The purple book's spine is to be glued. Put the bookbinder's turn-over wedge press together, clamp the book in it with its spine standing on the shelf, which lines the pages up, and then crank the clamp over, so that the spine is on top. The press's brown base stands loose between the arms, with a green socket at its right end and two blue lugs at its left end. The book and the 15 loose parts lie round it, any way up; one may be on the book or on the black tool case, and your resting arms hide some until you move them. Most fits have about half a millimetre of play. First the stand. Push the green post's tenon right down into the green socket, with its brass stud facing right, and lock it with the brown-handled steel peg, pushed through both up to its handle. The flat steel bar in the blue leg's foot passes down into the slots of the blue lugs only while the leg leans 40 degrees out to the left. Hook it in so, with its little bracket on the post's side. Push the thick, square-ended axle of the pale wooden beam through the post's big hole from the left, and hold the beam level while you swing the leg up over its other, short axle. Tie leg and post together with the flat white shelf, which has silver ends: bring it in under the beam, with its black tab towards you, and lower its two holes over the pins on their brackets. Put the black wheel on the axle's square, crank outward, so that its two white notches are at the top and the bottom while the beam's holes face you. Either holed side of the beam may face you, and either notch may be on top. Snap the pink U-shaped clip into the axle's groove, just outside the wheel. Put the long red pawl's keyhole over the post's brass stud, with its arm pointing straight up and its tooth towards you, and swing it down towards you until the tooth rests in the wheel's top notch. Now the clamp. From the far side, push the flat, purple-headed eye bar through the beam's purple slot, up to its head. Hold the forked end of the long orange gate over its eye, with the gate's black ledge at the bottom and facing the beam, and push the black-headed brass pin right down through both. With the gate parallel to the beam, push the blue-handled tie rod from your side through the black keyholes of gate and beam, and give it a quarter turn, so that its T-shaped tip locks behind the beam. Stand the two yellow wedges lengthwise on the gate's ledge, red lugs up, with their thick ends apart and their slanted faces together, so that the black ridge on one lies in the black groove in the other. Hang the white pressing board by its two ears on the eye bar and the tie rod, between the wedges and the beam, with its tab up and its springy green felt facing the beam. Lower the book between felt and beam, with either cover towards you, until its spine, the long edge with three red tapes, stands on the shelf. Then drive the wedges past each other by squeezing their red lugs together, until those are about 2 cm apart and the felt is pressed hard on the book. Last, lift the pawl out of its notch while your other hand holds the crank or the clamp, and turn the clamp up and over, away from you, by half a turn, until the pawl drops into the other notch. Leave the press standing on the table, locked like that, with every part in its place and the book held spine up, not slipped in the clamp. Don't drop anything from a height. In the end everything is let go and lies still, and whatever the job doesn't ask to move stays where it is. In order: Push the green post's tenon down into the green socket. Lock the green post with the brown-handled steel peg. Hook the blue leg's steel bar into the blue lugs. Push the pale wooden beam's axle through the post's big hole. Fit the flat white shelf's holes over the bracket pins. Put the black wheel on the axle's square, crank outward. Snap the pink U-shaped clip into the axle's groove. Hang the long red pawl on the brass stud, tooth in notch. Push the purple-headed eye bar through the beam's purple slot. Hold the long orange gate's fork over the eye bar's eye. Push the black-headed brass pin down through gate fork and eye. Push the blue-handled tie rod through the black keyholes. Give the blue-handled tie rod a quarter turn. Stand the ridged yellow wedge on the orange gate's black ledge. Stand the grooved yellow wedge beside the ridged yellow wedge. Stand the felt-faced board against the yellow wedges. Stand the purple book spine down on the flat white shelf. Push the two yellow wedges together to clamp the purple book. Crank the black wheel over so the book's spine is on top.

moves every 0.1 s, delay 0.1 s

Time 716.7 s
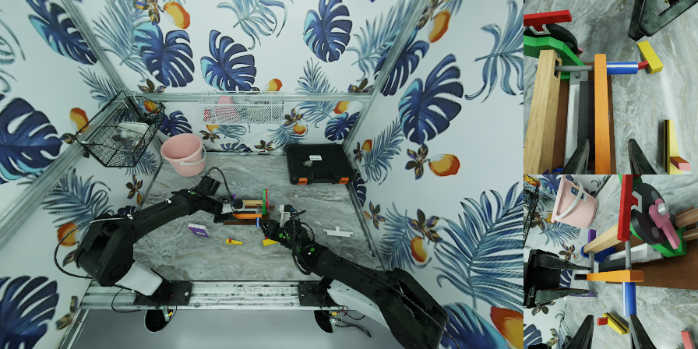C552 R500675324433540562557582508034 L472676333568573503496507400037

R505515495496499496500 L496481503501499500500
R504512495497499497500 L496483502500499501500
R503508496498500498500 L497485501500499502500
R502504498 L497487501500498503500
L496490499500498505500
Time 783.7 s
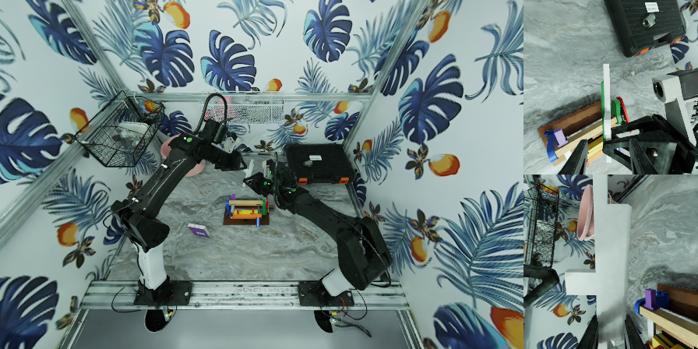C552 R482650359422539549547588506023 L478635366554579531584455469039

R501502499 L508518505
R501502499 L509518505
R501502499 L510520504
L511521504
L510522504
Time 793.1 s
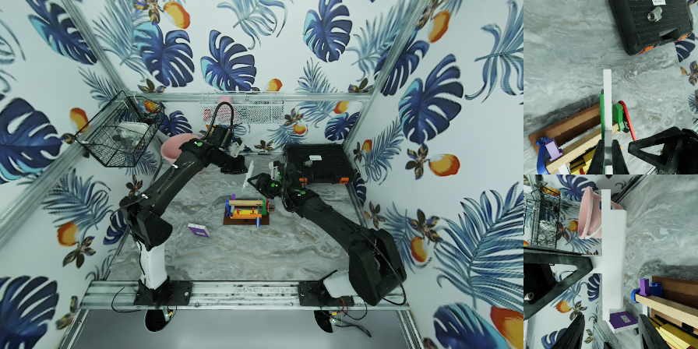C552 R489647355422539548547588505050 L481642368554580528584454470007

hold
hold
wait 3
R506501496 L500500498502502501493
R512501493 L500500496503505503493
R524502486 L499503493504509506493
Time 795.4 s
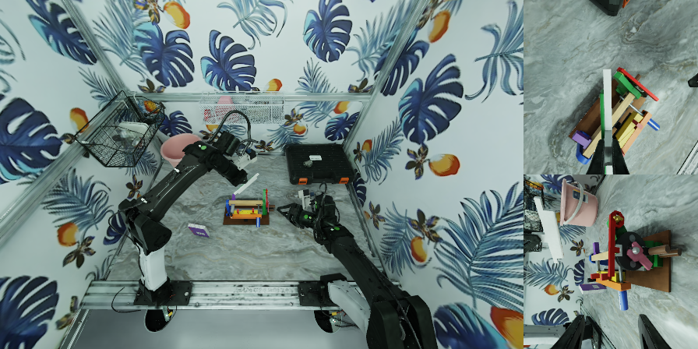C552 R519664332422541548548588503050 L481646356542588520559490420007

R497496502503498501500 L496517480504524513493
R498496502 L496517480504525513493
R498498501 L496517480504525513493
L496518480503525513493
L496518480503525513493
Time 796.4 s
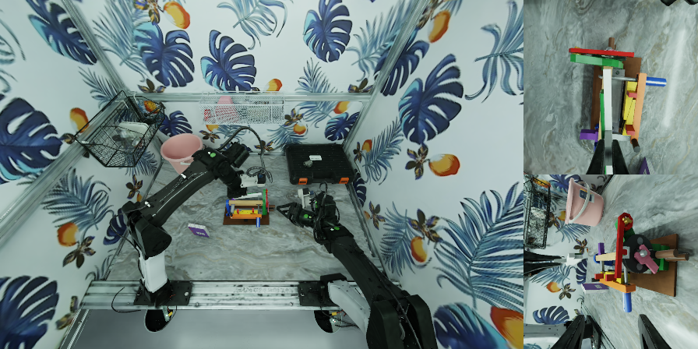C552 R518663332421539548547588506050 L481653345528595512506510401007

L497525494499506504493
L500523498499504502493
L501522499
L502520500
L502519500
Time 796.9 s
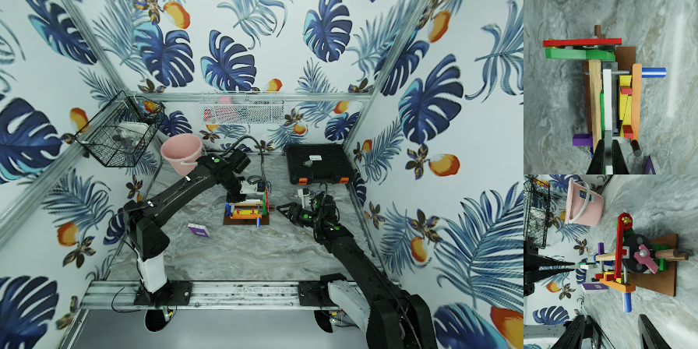C552 R518663332421539548547588506050 L480660343525596510500510400007

L501517499
L501515499
L501514499
L500514499
L500515498
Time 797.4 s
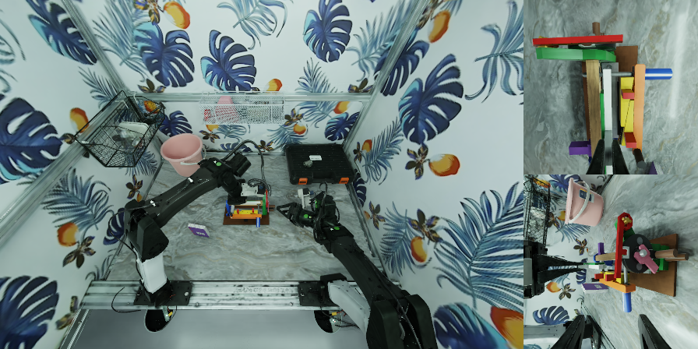C552 R518663332421539548547588506050 L480663344526596510500511401007

L499514498
L499511498
L500508498
L499508497
L499508496
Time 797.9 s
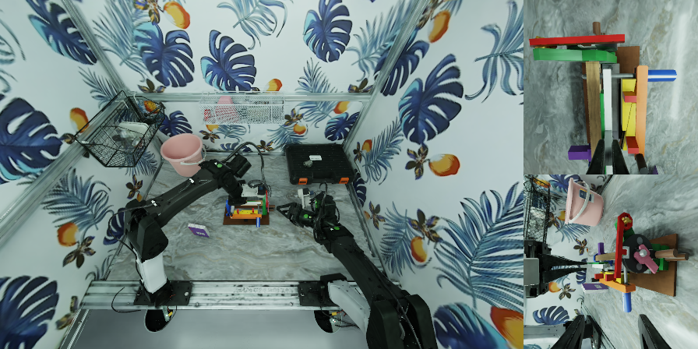C552 R518663332421539548547588506050 L480665344526596511500511401007

L499507497
L500505498
L500503499
L500503499
L500502499
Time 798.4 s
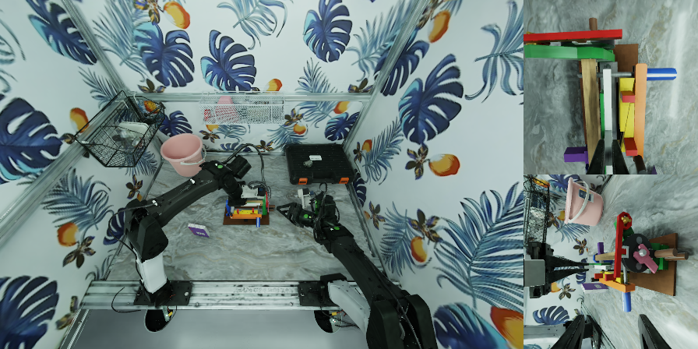C552 R518663332421539548547588506050 L480666344525596509500510400007

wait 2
L501503499
L502505499498500500493
L502507500
L502508501497499499493
L502510500
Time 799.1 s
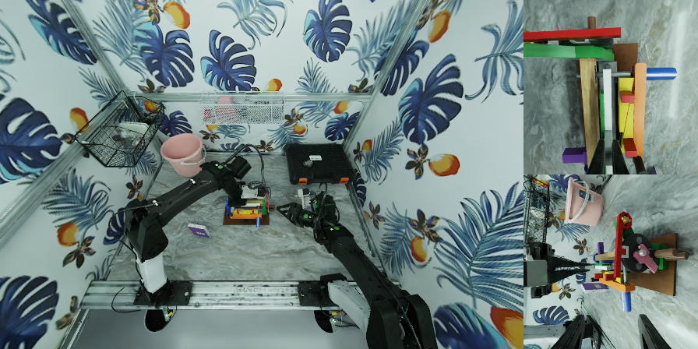C552 R518663332421539548547588506050 L480667343526596509500510400007

L502513500
L502515499
L502514500
L502514501
L503514501
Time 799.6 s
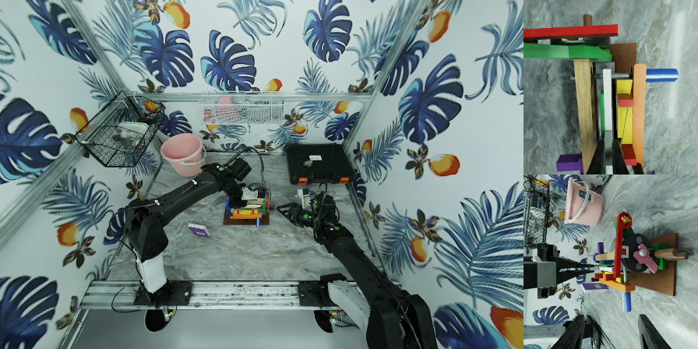C552 R518663332421539548547588506050 L480670343526596508500508400007

L503513501
L502512501
L502512501
L502511501
L502510500
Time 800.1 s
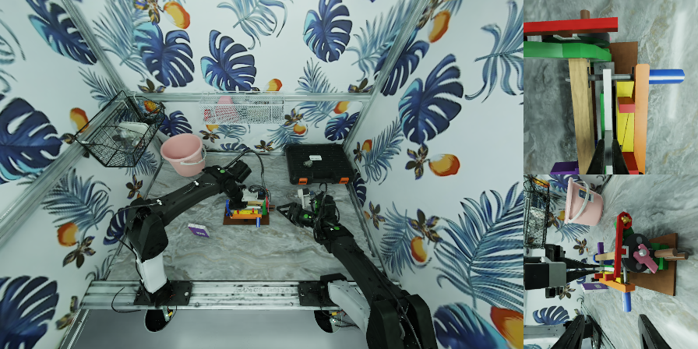C552 R518663332421539548547588506050 L480673343526596508500509400007

L501510500
L501509498
L502507497
L502505496
L502504495
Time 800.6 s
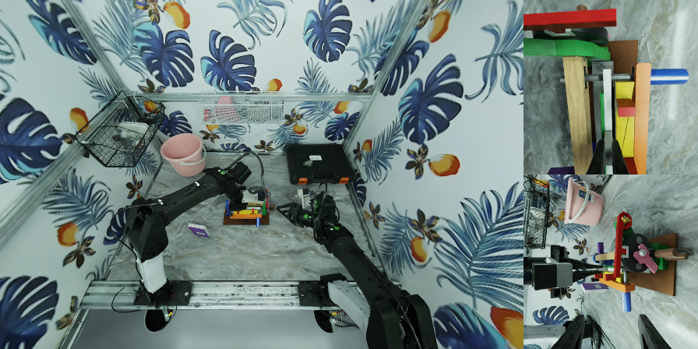C552 R518663332421539548547588506050 L480675343526596508500508400007

L501504494
L502502494
L502502494
L502502495
L501502495
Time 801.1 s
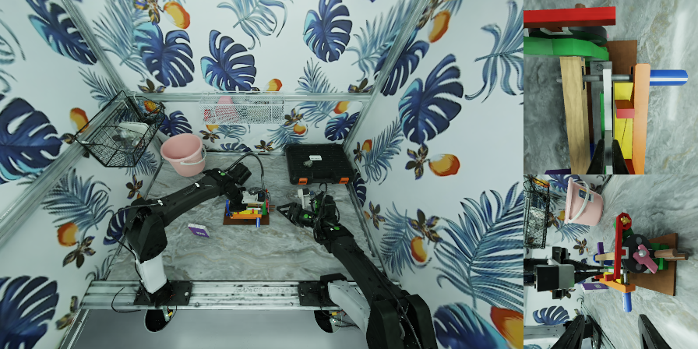C552 R518663332421539548547588506050 L480675342526596508500508400007

L501502496
L501502496
L501502496
L501502496
L500502496
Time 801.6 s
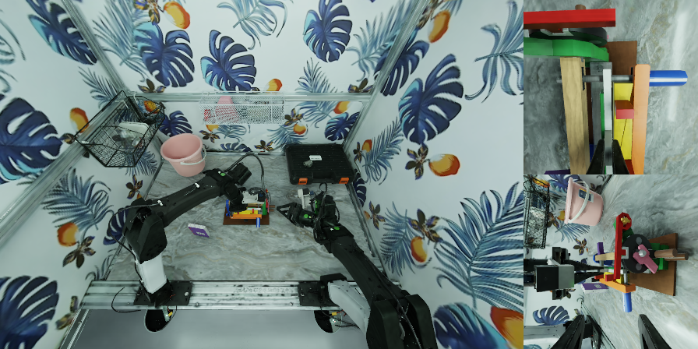C552 R518663332421539548547588506050 L480675342526596508501508400007

L500502497
L500502497
L500502497
L499502498
L499502498
L499502498
L499502498
L499502498
L499501499
hold
L500501498500501501493
L500501498
L500501497
L500501496501500501493
L500501495
L500501494
L500501495
L500501495
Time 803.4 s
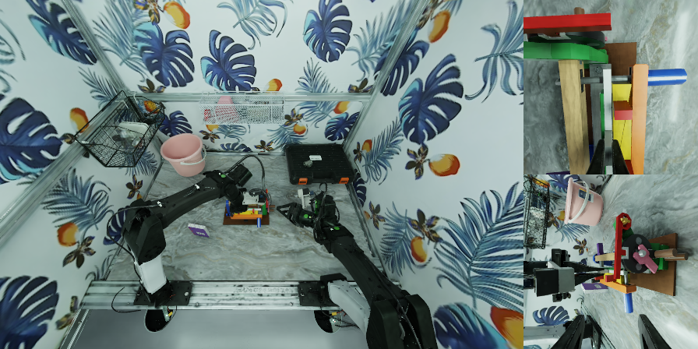C552 R518663332421539548547588506050 L481675342526596510501510401007

L500501495
L500501495
L499501495
L499501495
L499501495
L499501495
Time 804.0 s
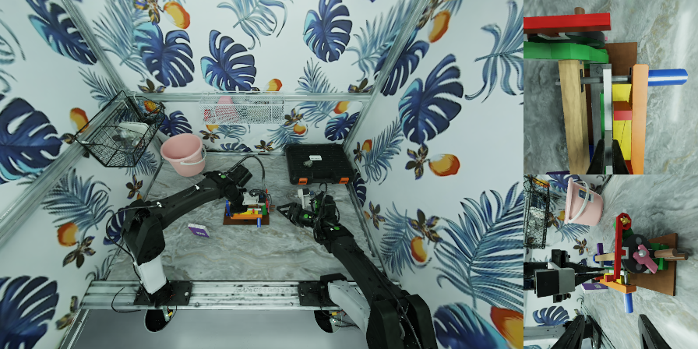C552 R518663332421539548547588506050 L481675341526596511501511401007

L499501496
L499501496
L499501496
L499501496
L500501496
L500501496
L499501496
L499501497
L499500498
L499500498
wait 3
L500500499500500500519
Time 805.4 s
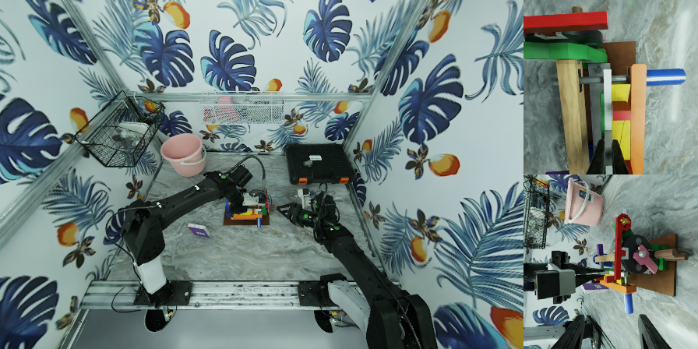C552 R518663332421539548547588506050 L481675341526596510501511401007

L500500499500500500519
L500500501501501500515
L501496514506500499500
L502495521509500498500
L503494521510500498500
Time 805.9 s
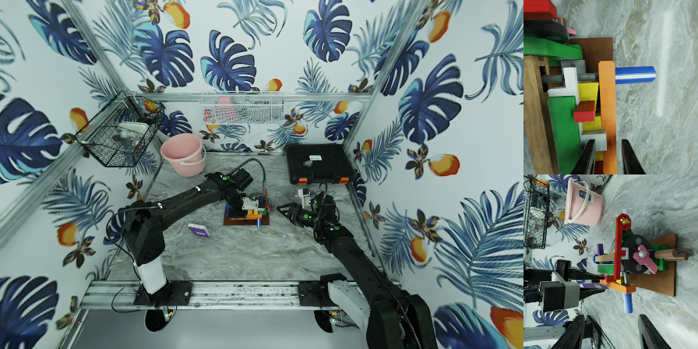C552 R518663332421539548547588506050 L480677334524597501500501400025

L503495520510500498500
L503495519509500498500
L501496515507499499500
L500496509504499500500
L500497504
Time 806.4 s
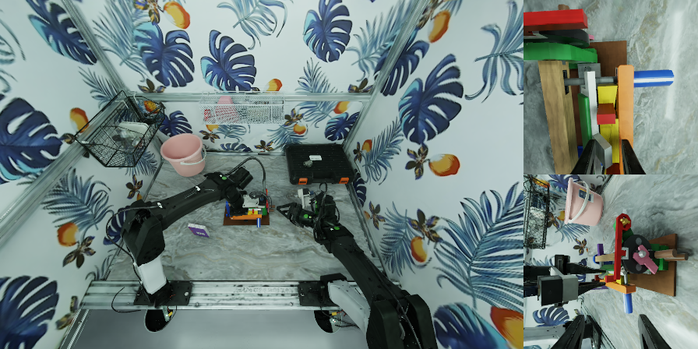C552 R518663332421539548547588506050 L481676339525596508500508400025

L501497501
L501497500
L501497500
L502497500
L502497500
L501498500
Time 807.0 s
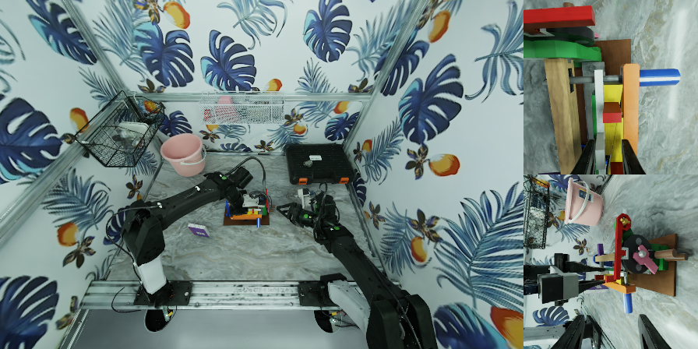C552 R518663332421539548547588506050 L481676340525596509500509400025

hold
L500501498
L500501498
hold
L499497498
L499494499
L498491499
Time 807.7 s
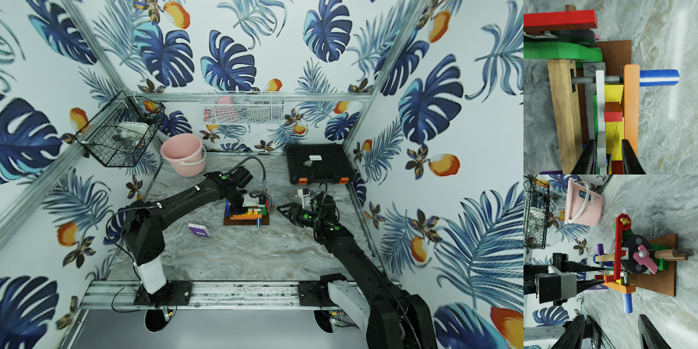C552 R518663332421539548547588506050 L480675339524597509500509400025

L498489500
L496489499
L495487499
L494483498501499500500
L493479498
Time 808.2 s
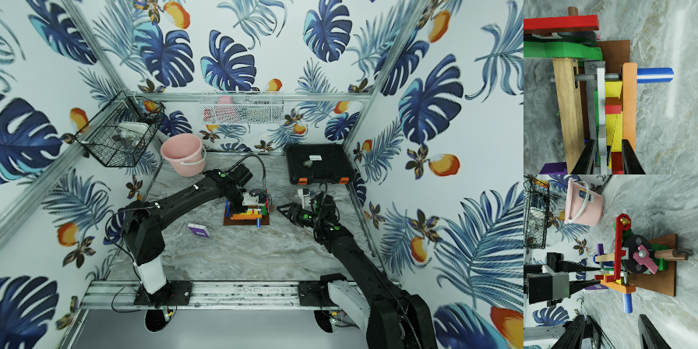C552 R518663332421539548547588506050 L480672339524597508501508400025

L490475496501500501500
L486473495501500503500
L476483489501501509500
L468494484500502516500
L462503480500503520507
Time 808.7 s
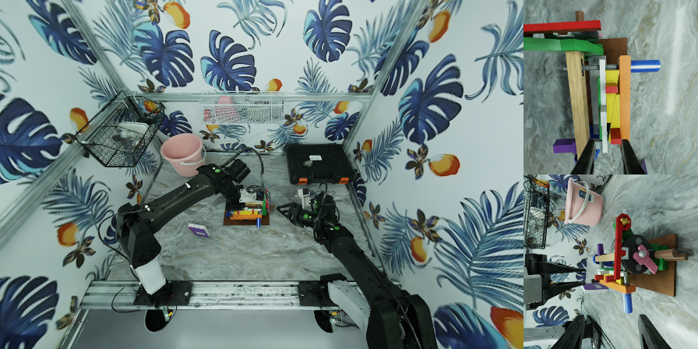C552 R518663332421539548547588506050 L476664337520598510500510401025

L461509479500504523507
L459512477499505524507
L457513476499505525500
L454513475499505527506
L453512475500505528500
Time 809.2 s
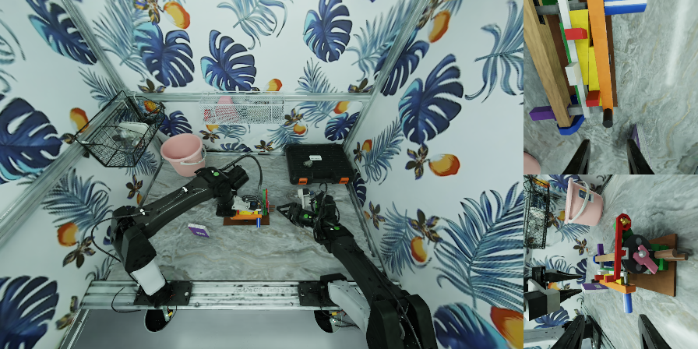C552 R518663332421539548547588506050 L463667331495599510493510401036

L454510475500505527506
L456508478500504525500
L460506482500503522500
L470504488500502517500
L474503489500501515500
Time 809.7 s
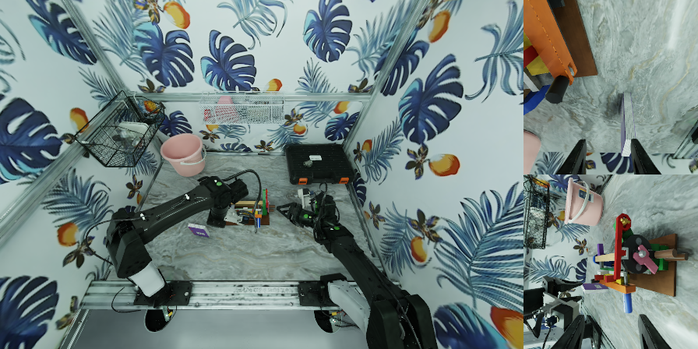C552 R518663332421539548547588506050 L451670324471595510485506401042

L477503489500501513500
L477504487499501513500
L478503487499501512500
L480502489500501511500
L480502489500501511500
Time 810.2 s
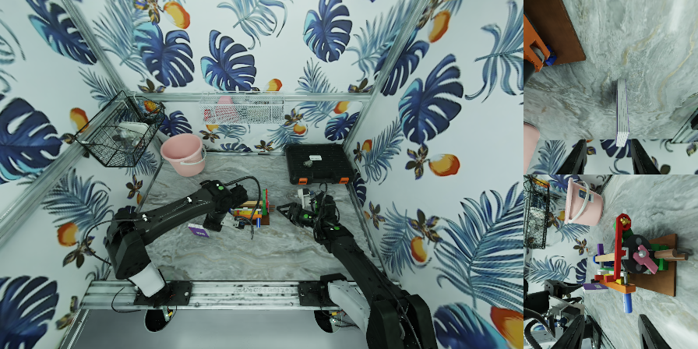C552 R518663332421539548547588506050 L447671322462592511483505402042

L481502490500501511500
L481502490499501511500
L483501491499500509500
L486501492499500507500
L488500493499500506500
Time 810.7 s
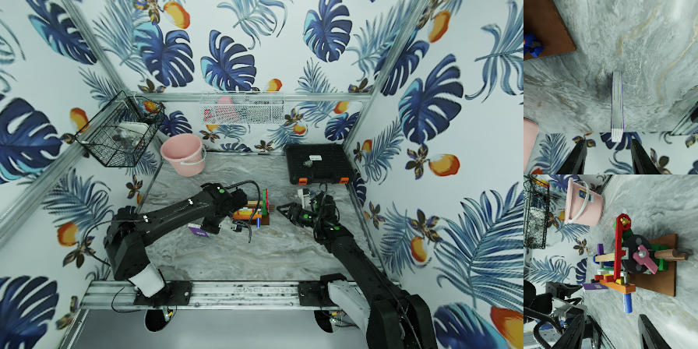C552 R518663332421539548547588506050 L444672321457589512482505402042

L489500493499500506500
L489500493499500506500
L489500493499500506500
L491500494499500505500
L494499496
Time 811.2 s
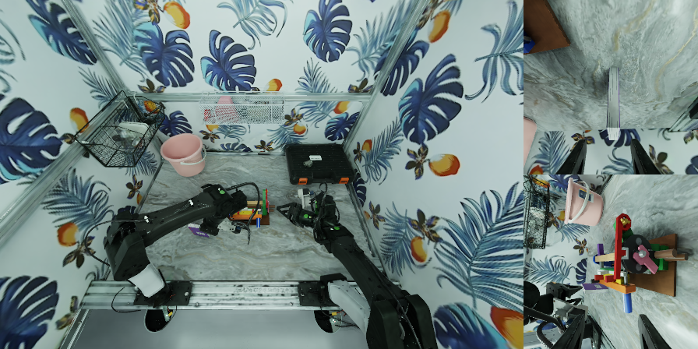C552 R518663332421539548547588506050 L442672319453588511482503402042

L497499498
hold
hold
hold
hold
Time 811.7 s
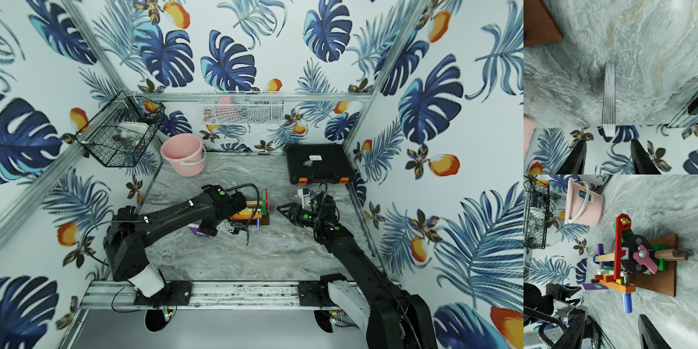C552 R518663332421539548547588506050 L441671319452587511482503402042

L497507501
L495514502499500502500
L494519503499500502500
L497520506499500501500
L499516507
L500515508
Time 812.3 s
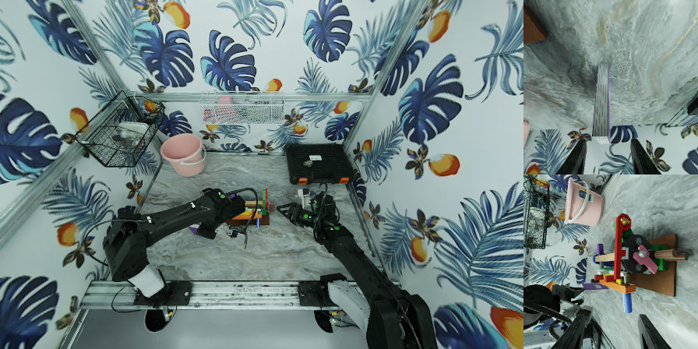C552 R518663332421539548547588506050 L439676318450586510482501402042

L500516507
L499517506
L498517506
L499515507
L499515507
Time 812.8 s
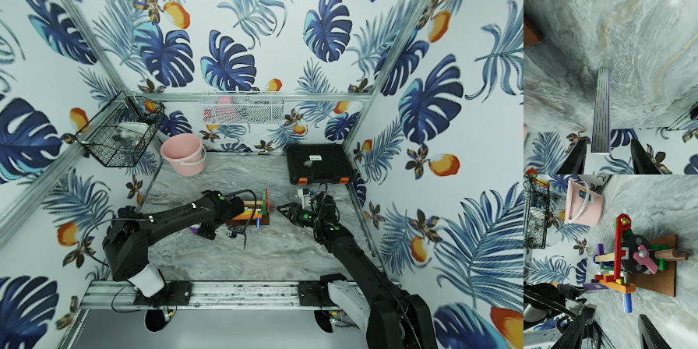C552 R518663332421539548547588506050 L438679318450586510483501402042

L499515507
L499514506
L500512506
L501511505
L501510505
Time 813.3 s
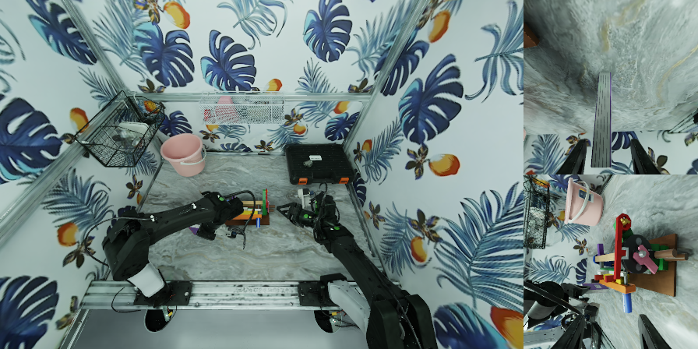C552 R518663332421539548547588506050 L437681319451586511483502402042

L500509504
L500509504
L500508504
L500508504
L500507504
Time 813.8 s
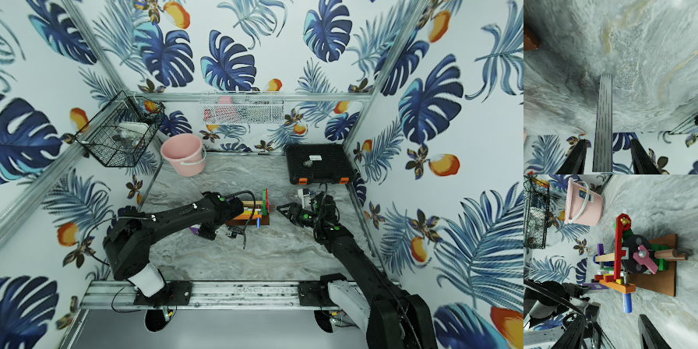C552 R518663332421539548547588506050 L437682319450586510482501402042

L500504503
L500501502
hold
hold
hold
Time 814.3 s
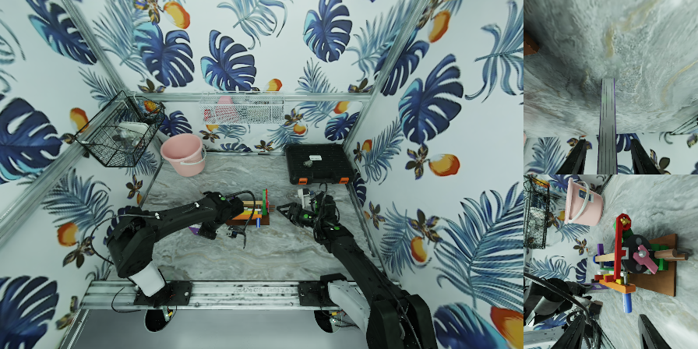C552 R518663332421539548547588506050 L437683320450586510482501402042

L500500500500500501460
L500500500500500501460
L500500500500500500480
L500500500500499500484
L500500499500500500484
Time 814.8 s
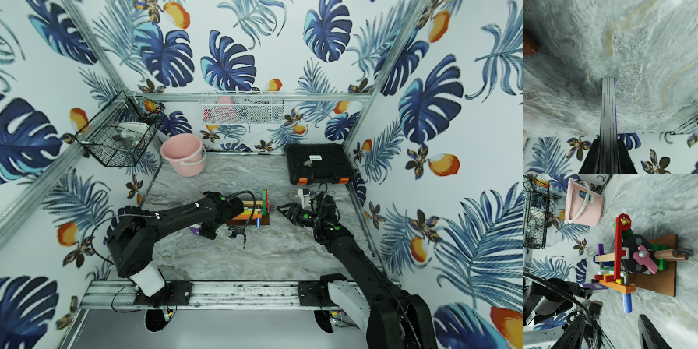C552 R518663332421539548547588506050 L437683320450586510482500402016

L500500500500500500484
L500500500
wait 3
L501497500
L501494500
L500491500
L500487500
L501480500
L501474500
L505465505501499495490
L508457509502499491490
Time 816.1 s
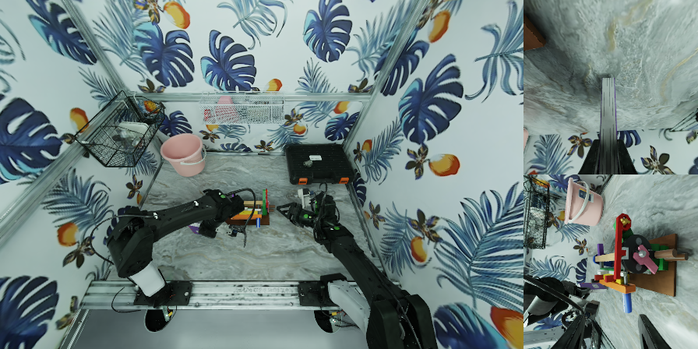C552 R518663332421539548547588506050 L438679321450586510482501402016

L514452516504499483490
L519450519504499478490
L522450521504499474490
L526451523504500472490
L528452523505500471490
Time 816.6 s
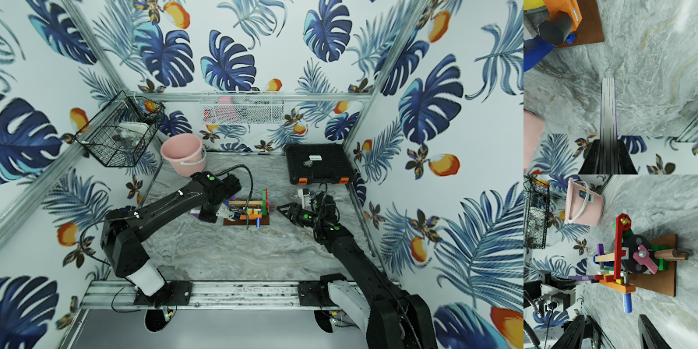C552 R518663332421539548547588506050 L445663332470594514488511401016

L530452523505501471490
L532452523505501470490
L533453524505501470490
L534457526504501470490
L536458526504502470490
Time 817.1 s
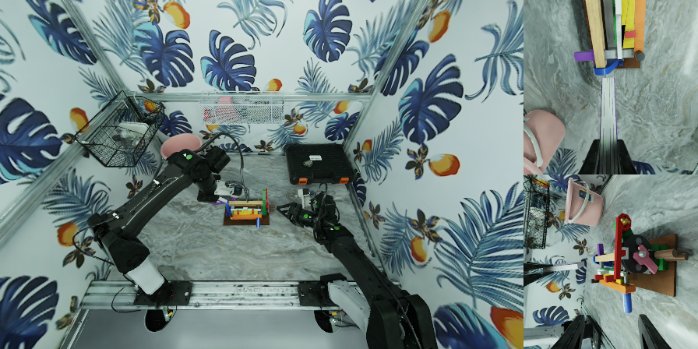C552 R518663332421539548547588506050 L453646343501598522496522402016

L537458526504502470490
L537457524504502469490
L535462519503503469490
L533468515501503468490
L532475510499503468490
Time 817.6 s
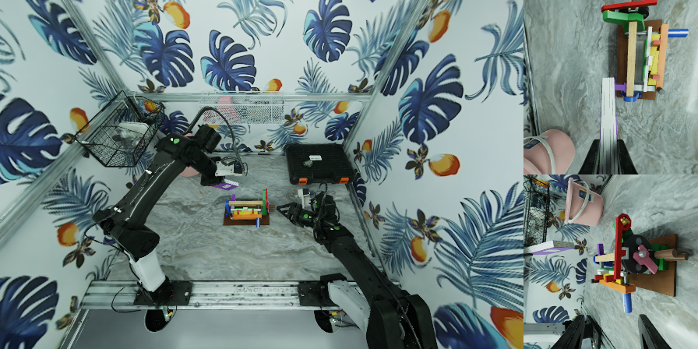C552 R518663332421539548547588506050 L461635352529593524505524403016

L533479509499504467490
L532488504497505467490
L529493498496506467490
L526491492496506466490
L525486489498507465490
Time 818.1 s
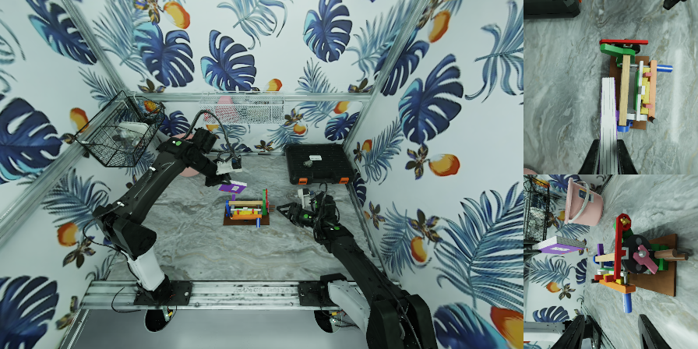C552 R518663332421539548547588506050 L466644352552585511510506401016

L524483489499507466490
L523483490500508467490
L521483492500507470490
L519482492501507472490
L518480493502506475490
